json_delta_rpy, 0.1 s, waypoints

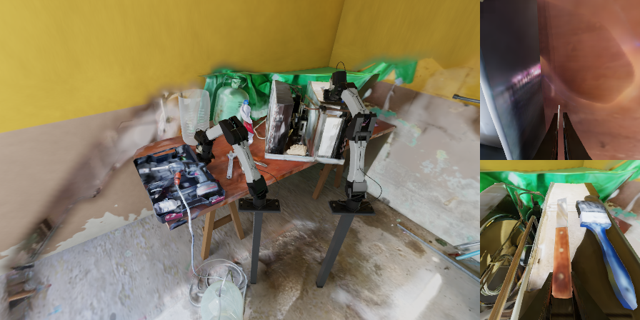R 549 -191 379, 85 -6 -52, -6 -100 1, 25. L 321 565 15, 12 24 -96, 57 -81 -13, 9. Camera -818 308 874, 82 2 -58, 3 -100 1

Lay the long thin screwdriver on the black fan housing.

{"right": {"position": {"x": -0.1, "y": -0.3, "z": 1.9}, "rotation": {"roll": 0.1, "pitch": -0.9, "yaw": 0.3}, "grip": 0.50}, "left": {"position": {"x": -5.5, "y": 0.7, "z": -1.7}, "rotation": {"roll": 0.1, "pitch": 1.6, "yaw": 0.6}, "grip": 0.00}}
